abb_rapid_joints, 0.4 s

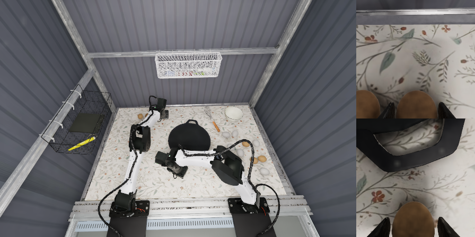R joints 67 125 91 -60 10 97, 184 47 23, 14 -11 -98, -51 -86 3, 54. L joints -15 154 133 -34 -9 -11, 630 164 23, 59 0 -81, -1 -100 0, 50. Camera -132 45 890, 64 0 -77, -2 -100 -2
T_ROB_R: MoveAbsJ [66.7,124.6,91.3,-59.8,9.6,96.9], vmax, fine, tool0;
T_ROB_R: g_MoveTo 53.7;
T_ROB_L: MoveAbsJ [-14.7,153.7,133.3,-34.5,-8.6,-11.4], vmax, fine, tool0;
T_ROB_L: g_MoveTo 50.1;

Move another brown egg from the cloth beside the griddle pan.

T_ROB_R: MoveAbsJ [67.3,121.2,97.7,-69.2,9.9,94.8], vmax, fine, tool0;
T_ROB_R: g_MoveTo 54.5;
T_ROB_L: MoveAbsJ [-15.4,142.0,118.8,-31.4,-8.2,-11.2], vmax, fine, tool0;
T_ROB_L: g_MoveTo 48.9;
